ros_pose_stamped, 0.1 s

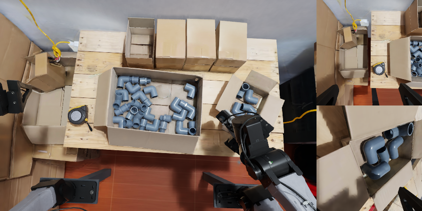R 233 -298 68, 49 -30 -82, 62 -54 57, 91. L 280 352 301, 50 0 -86, 0 -100 0, 92. Camera 154 -2 753, 21 0 -98, 3 -100 0
right_pose: {position: {x: 0.2328, y: -0.2981, z: 0.0681}, orientation: {x: 0.863, y: 0.407, z: 0.164, w: 0.251}}
right_gripper: {position: 0.0912}
left_pose: {position: {x: 0.2797, y: 0.3515, z: 0.3013}, orientation: {x: -0.965, y: 0.002, z: -0.260, w: 0.001}}
left_gripper: {position: 0.0920}

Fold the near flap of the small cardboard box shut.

right_pose: {position: {x: 0.2479, y: -0.2904, z: 0.1024}, orientation: {x: 0.860, y: 0.414, z: 0.181, w: 0.236}}
right_gripper: {position: 0.0920}
left_pose: {position: {x: 0.2796, y: 0.3515, z: 0.3015}, orientation: {x: -0.965, y: 0.002, z: -0.261, w: 0.001}}
